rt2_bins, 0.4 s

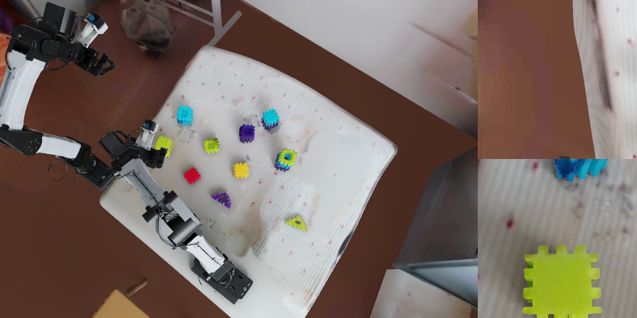R 184 119 109, 59 17 -79, 27 -96 -1, 81. L 274 352 315, 48 0 -87, 0 -100 0, 94. Camera 30 -353 1234, 25 18 -95, 60 -80 0

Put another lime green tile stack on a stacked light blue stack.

0 142 136 114 128 128 127 34 128 128 128 128 128 128 0
